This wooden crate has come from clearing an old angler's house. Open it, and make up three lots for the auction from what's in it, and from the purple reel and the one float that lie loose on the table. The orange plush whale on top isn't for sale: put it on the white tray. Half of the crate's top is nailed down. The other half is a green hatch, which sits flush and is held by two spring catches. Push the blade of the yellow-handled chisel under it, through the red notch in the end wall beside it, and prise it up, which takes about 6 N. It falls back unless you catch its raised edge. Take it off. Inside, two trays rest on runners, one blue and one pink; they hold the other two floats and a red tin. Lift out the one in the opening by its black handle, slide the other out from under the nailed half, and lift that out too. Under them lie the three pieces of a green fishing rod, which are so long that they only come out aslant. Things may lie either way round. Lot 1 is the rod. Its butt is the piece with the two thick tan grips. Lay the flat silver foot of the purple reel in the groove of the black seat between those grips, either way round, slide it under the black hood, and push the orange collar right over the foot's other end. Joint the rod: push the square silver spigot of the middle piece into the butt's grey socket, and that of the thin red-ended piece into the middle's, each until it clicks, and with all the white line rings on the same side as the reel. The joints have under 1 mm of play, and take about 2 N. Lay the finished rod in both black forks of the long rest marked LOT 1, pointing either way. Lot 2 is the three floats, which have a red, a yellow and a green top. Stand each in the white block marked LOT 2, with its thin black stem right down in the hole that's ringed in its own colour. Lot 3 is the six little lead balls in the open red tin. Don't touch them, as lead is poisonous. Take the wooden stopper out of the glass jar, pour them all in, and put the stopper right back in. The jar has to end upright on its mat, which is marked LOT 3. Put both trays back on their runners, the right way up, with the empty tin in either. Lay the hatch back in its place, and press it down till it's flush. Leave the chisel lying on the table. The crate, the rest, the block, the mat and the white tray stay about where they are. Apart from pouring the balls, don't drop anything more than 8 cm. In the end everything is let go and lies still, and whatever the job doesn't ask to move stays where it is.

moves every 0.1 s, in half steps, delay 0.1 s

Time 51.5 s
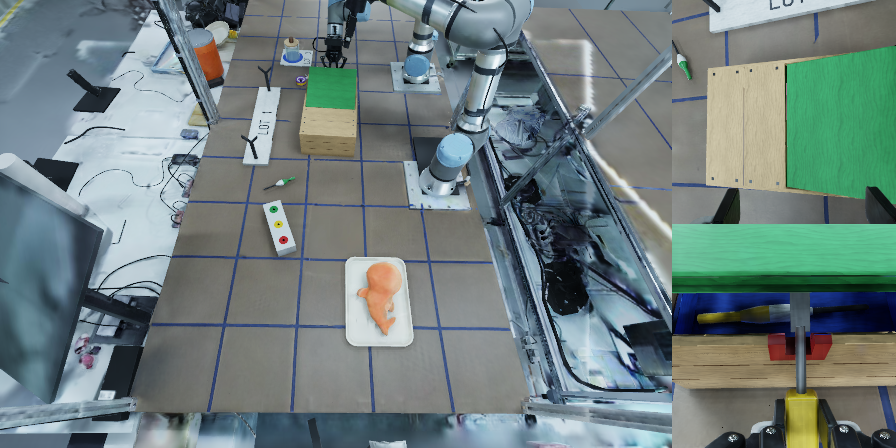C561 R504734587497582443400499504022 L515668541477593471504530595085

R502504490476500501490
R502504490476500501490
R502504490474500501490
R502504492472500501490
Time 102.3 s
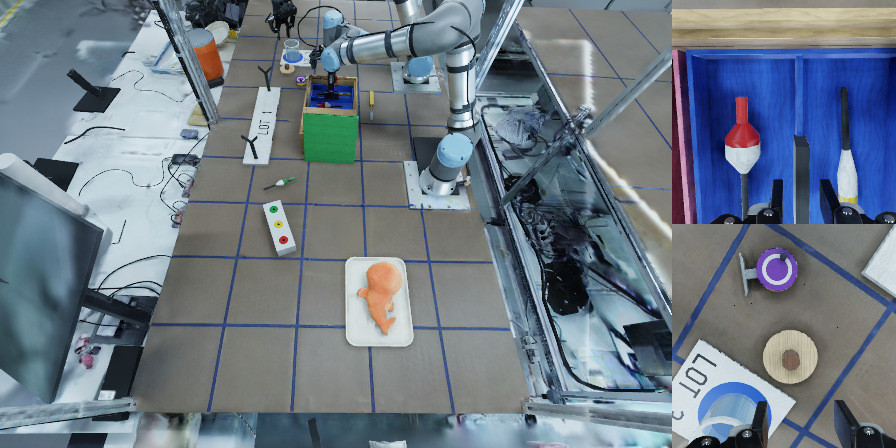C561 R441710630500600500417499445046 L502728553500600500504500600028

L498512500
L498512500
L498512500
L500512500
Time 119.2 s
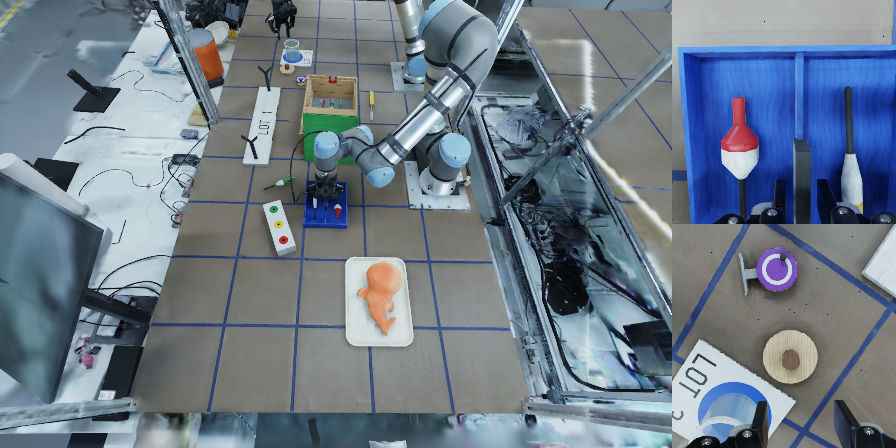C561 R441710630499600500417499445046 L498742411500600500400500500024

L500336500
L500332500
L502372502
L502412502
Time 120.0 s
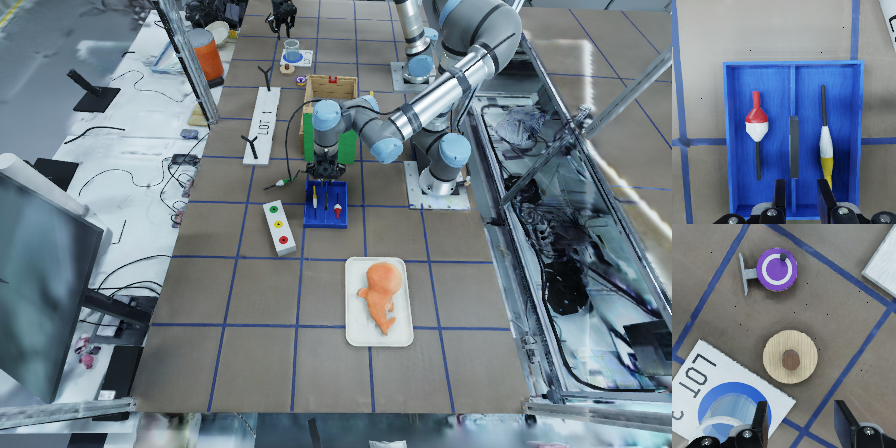C561 R441710630499600500417499445046 L498715411500600500400500500024

hold
hold
hold
L498504500
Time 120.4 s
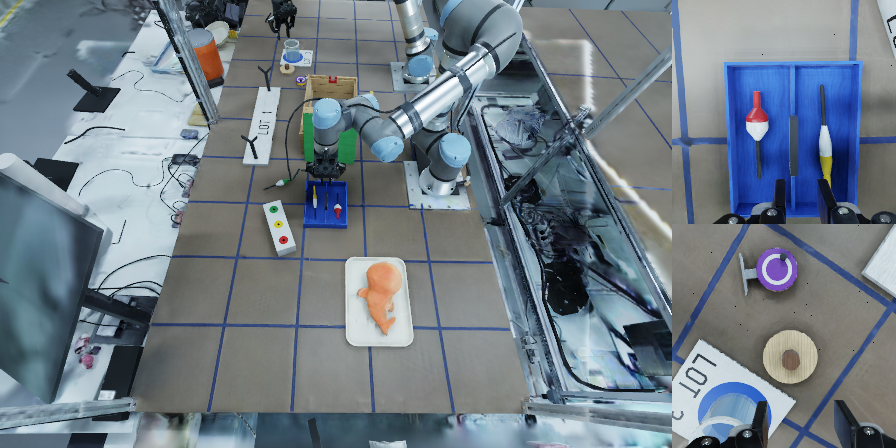C561 R441710630500600500417499445046 L498714411500600500400500500024

L498504500
L500504500
L500504500
hold
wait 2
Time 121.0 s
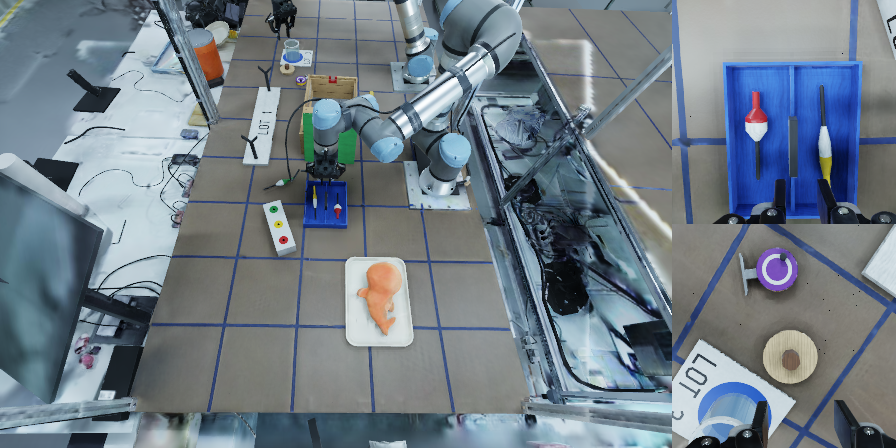C561 R441710630500600500417499445046 L498715411500600500400500500024

hold
L494502500498502502500
L476512503494512504500
L450526505490526508500
L420542510482544512500
L390558519476560519500
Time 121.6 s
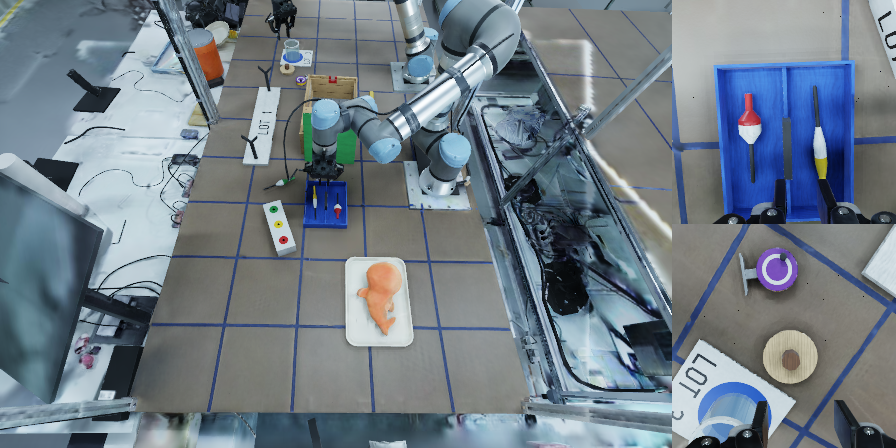C561 R441710630500600500417499445046 L495716411498600498400498505024

L367570532471574521500
L351580548467584525500
L342586564461592525500
L342588580459596527500
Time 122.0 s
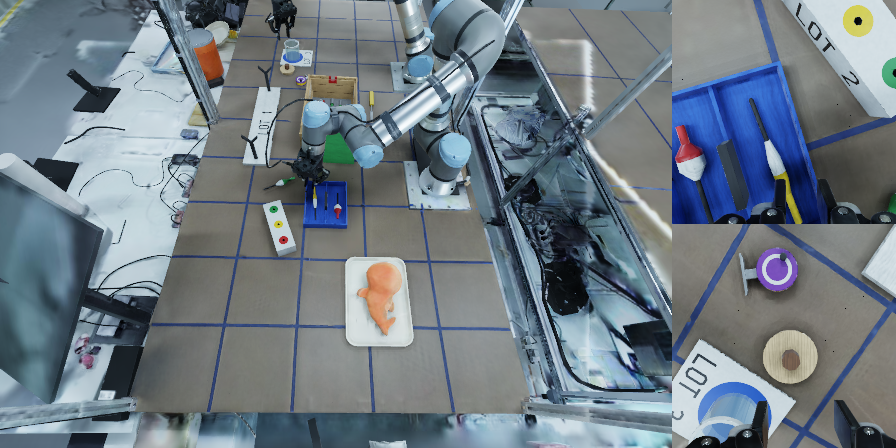C561 R441710630500600500417499445046 L480724414488599489406492533024

L348588594457596527500
L363584606457592525500
L383576609457584523500
L403566605461572521500
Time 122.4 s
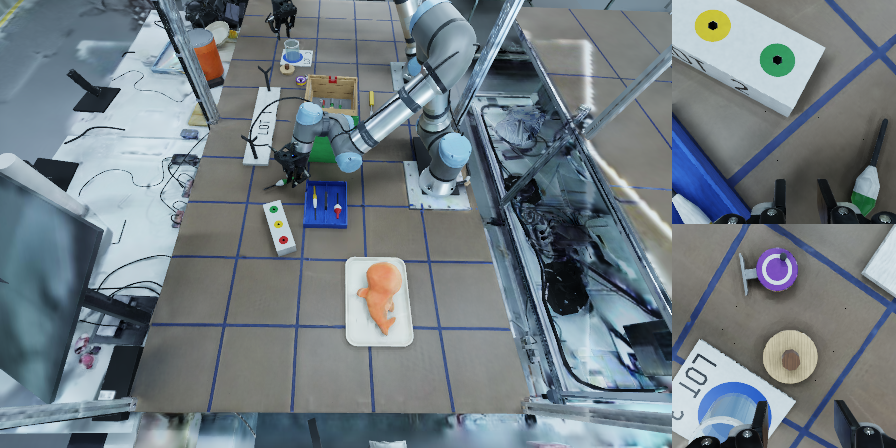C561 R441710630500600500417499445046 L462735424471594480428492568024

L426552592466560517500
L448538569476544513500
L469524547484528508500
L483514526490516506500
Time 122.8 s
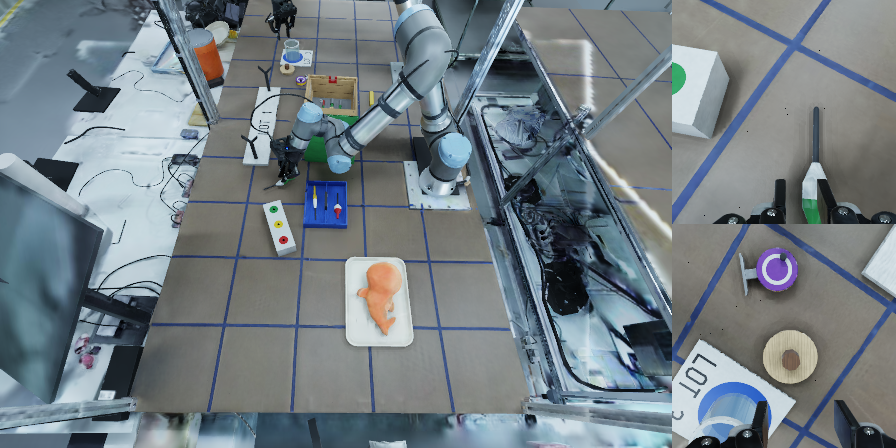C561 R441710630500600500417499445046 L452742435458588477449498586024

L490506514494508504500
L496502506
L498500504
hold
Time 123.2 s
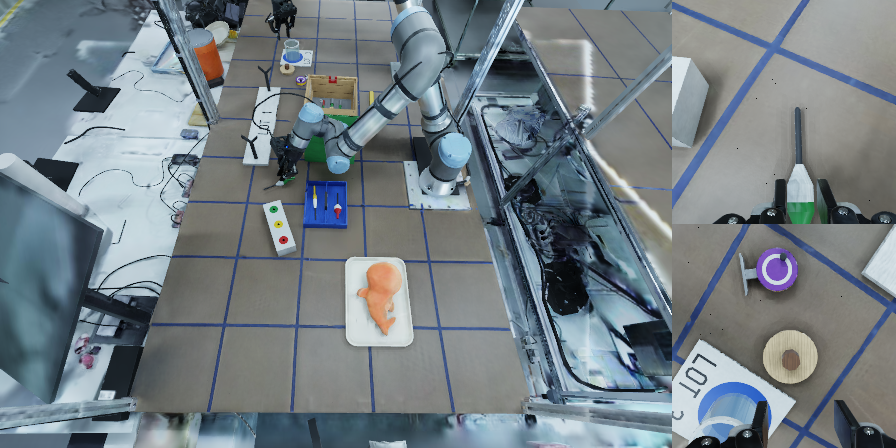C561 R441710630500600500417499445046 L450743438455586476453500588024

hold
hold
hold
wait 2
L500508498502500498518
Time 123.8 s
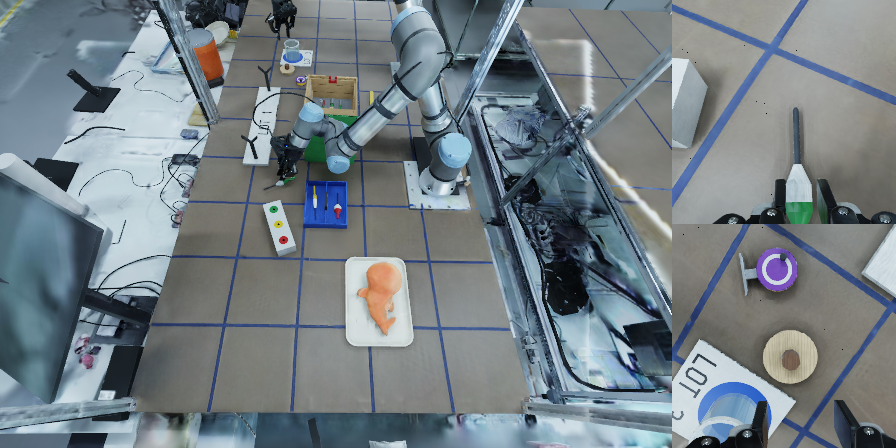C561 R441710630500600500417499445046 L450743438455586476453500588024

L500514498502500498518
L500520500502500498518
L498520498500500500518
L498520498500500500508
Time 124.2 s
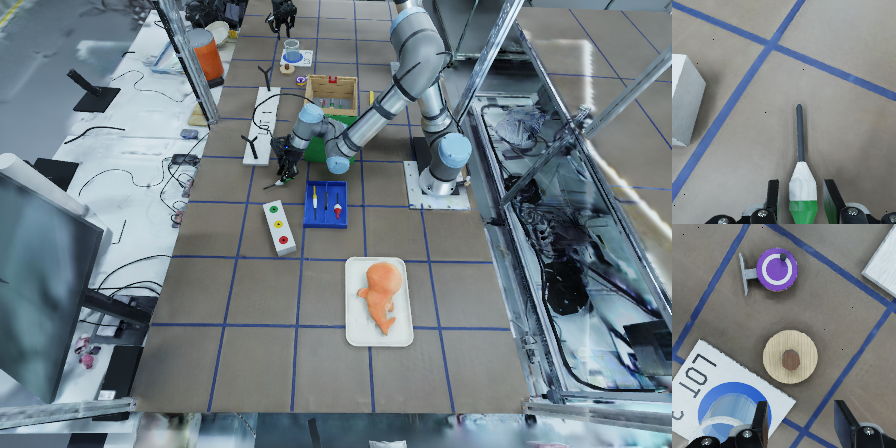C561 R441710630500600500417499445046 L450744438456586477453500588038

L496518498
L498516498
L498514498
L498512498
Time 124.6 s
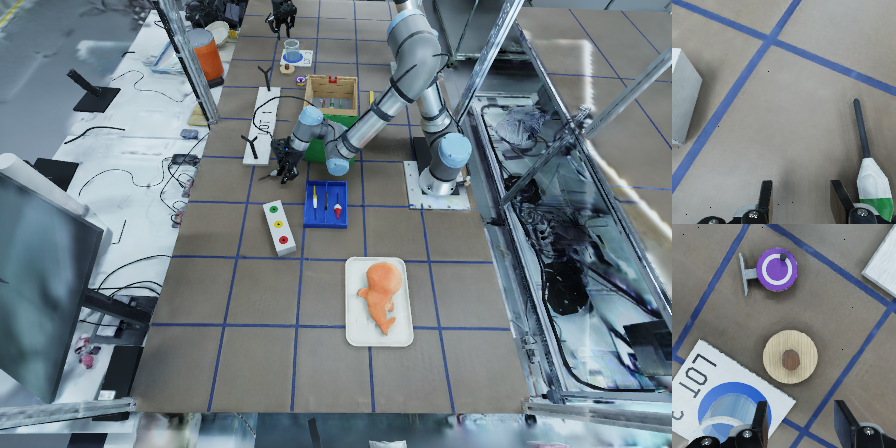C561 R441710630500600500417499445046 L450746438456586477453500588042

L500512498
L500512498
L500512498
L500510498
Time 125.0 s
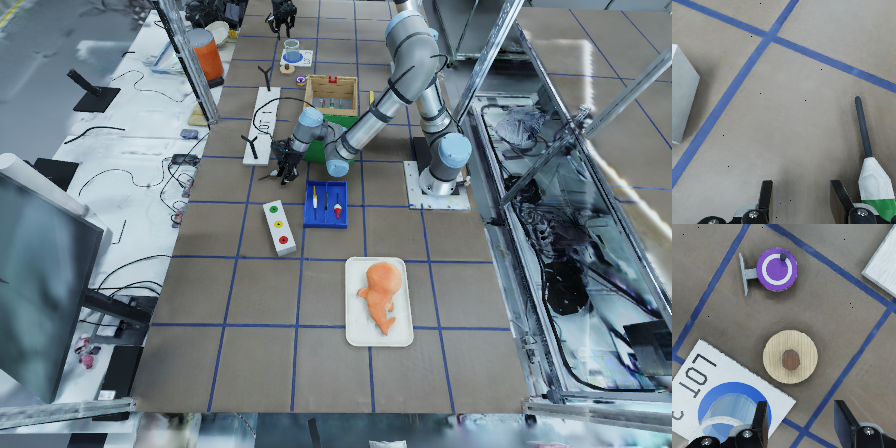C561 R441710630500600500417499445046 L450748438455586477453500588042

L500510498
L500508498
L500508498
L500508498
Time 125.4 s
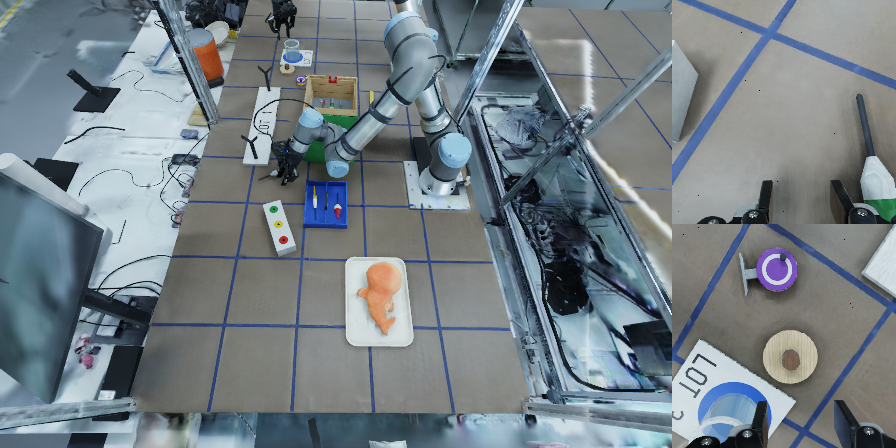C561 R441710630500600500417499445046 L450749438455586477453500588042

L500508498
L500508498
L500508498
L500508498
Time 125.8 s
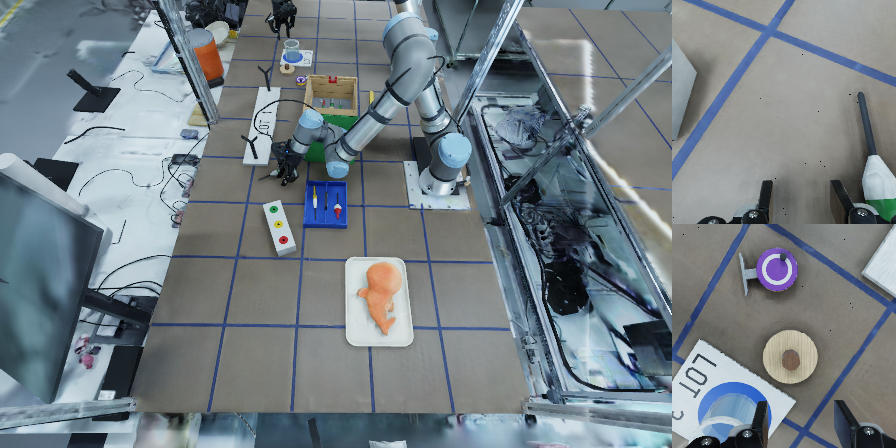C561 R441710630500600500417499445046 L450750438455586477453500588042

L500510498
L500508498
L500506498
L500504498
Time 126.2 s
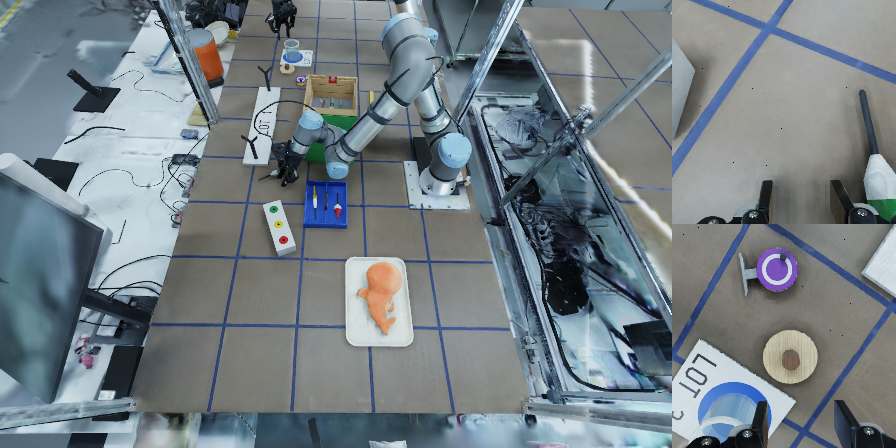C561 R441710630500600500417499445046 L450751438455586477453500588042

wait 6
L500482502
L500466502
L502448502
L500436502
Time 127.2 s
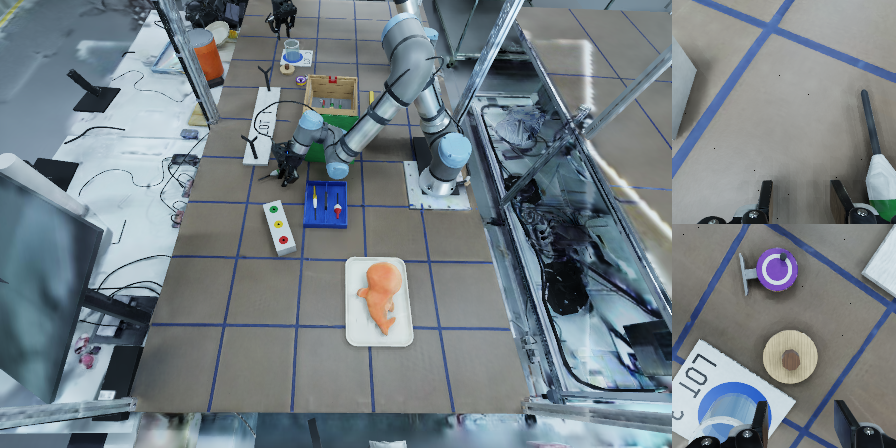C561 R441710630500600500417499445046 L450750438456587477453500588042

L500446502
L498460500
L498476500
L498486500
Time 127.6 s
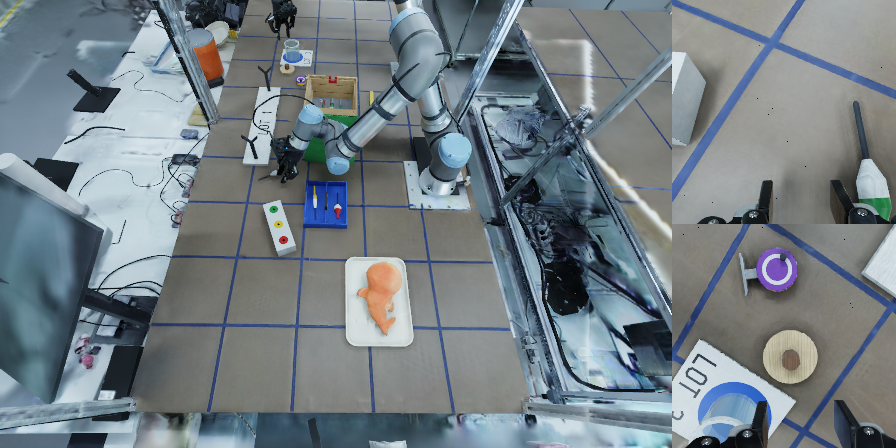C561 R441710630500600500417499445046 L450744438456587477453500588042

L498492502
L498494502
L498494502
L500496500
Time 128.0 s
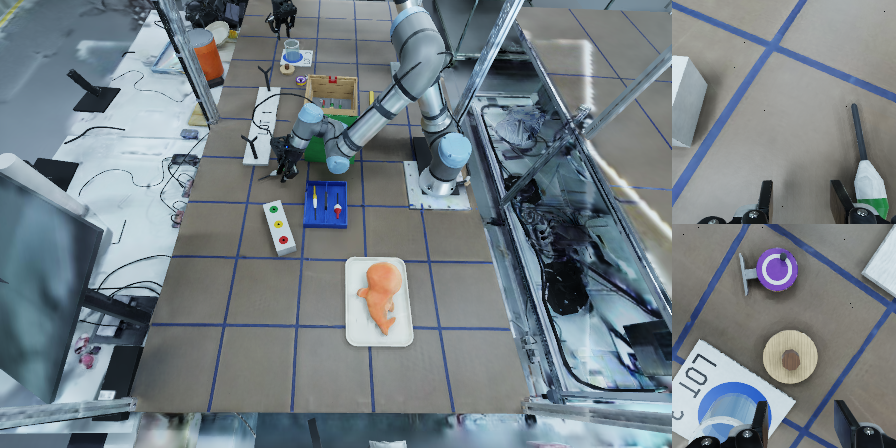C561 R441710630500600500417499445046 L450743438456586477453500588042

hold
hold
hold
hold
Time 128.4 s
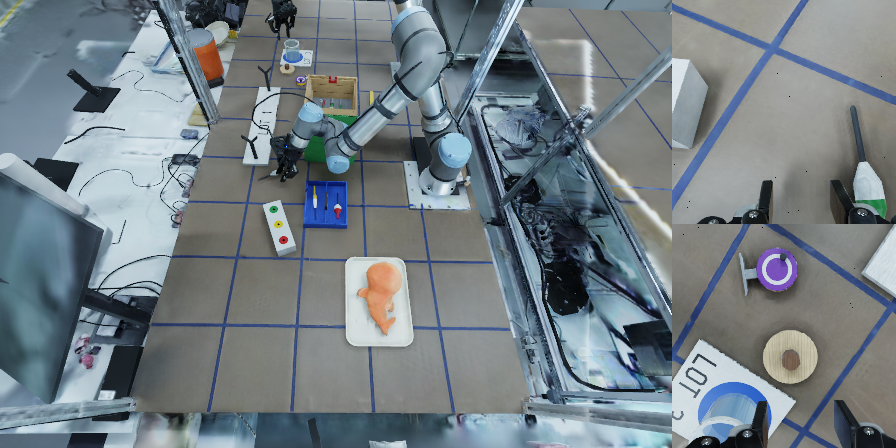C561 R441710630500600500417499445046 L450743438455586476453500588042

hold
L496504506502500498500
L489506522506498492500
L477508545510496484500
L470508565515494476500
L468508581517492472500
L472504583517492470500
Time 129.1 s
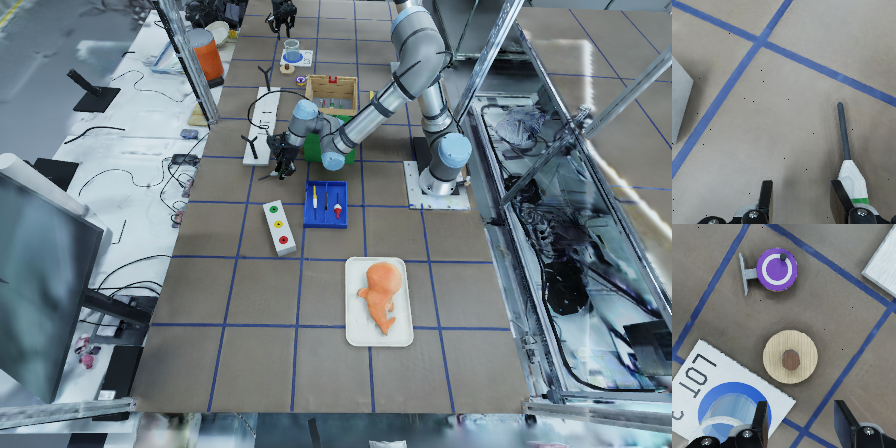C561 R441710630500600500417499445046 L448743442461589479452499588042

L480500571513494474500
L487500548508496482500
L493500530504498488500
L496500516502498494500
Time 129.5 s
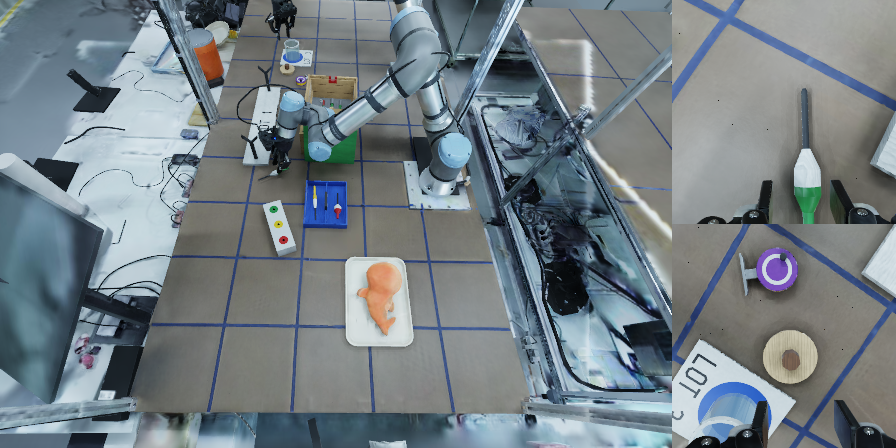C561 R441710630500600500417499445046 L445743450471594484450499586042

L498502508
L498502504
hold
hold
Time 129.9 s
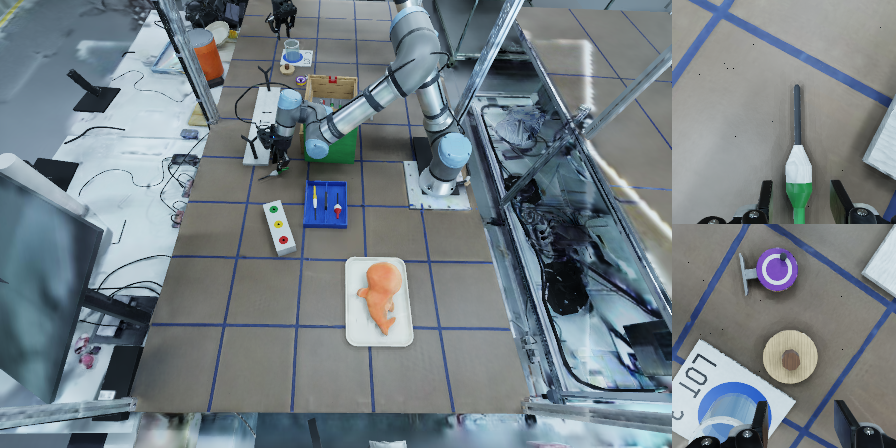C561 R441710630500600500417499445046 L445743452473595484449500586042

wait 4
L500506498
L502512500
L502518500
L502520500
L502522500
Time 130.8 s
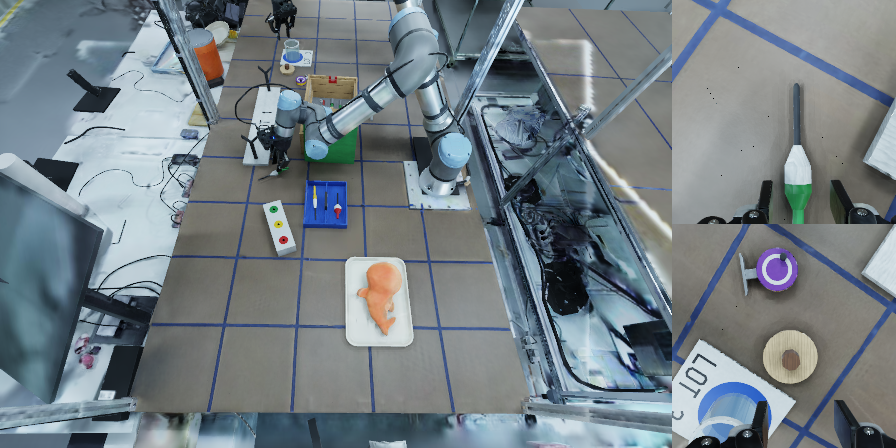C561 R441710630500600500417499445046 L445745452473595484449500586042

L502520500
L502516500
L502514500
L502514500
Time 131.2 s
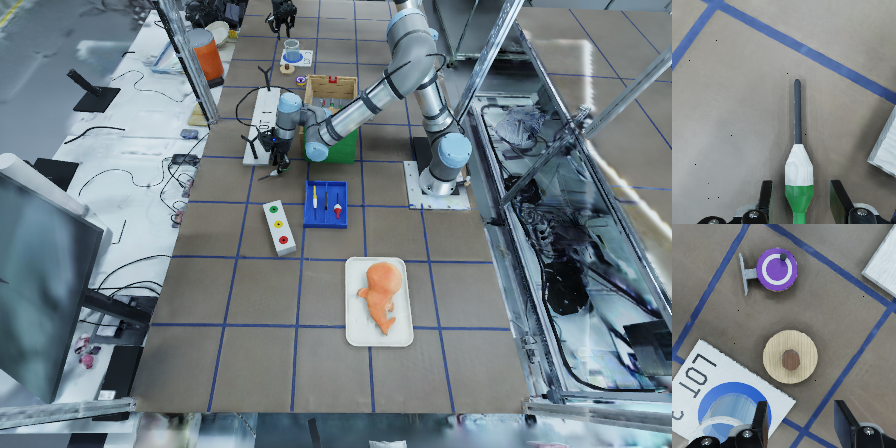C561 R441710630500600500417499445046 L445747452473595484449500586042

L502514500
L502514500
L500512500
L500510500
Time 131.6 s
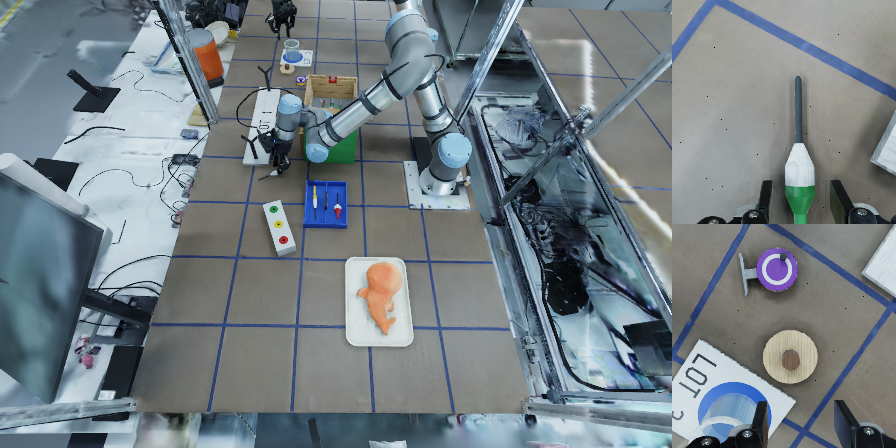C561 R441710630500600500417499445046 L445748452473595484449500586042

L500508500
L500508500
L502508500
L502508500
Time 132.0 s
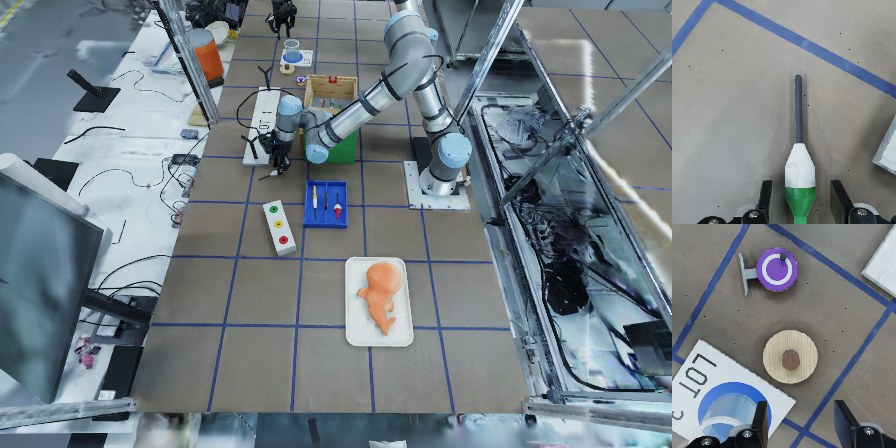C561 R441710630500600500417499445046 L445749452473595484449500586042

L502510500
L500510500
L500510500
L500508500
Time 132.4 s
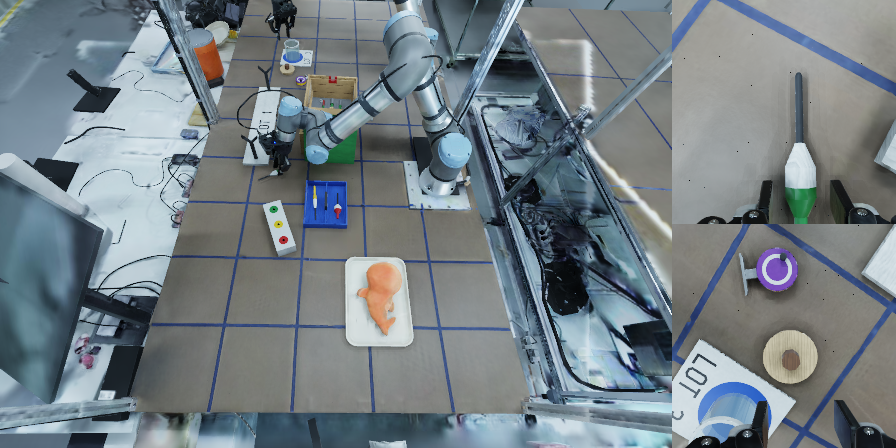C561 R441710630500600500417499445046 L445751452473595484449500586042

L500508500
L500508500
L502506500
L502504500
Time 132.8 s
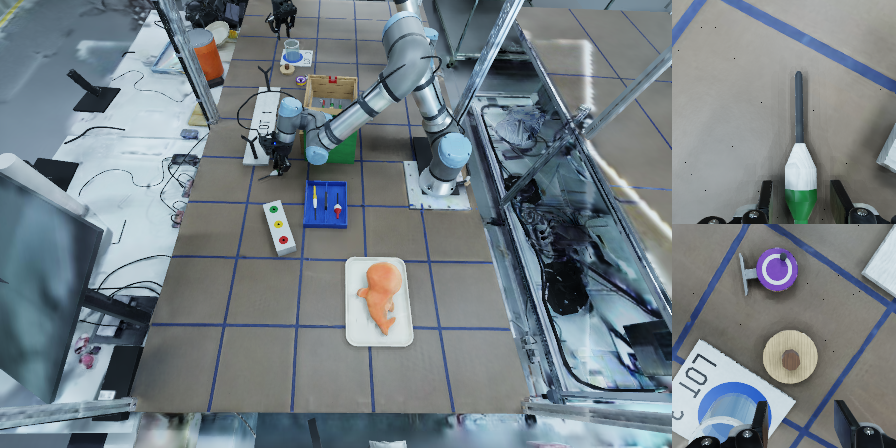C561 R441710630500600500417499445046 L445751452473595484449500586042

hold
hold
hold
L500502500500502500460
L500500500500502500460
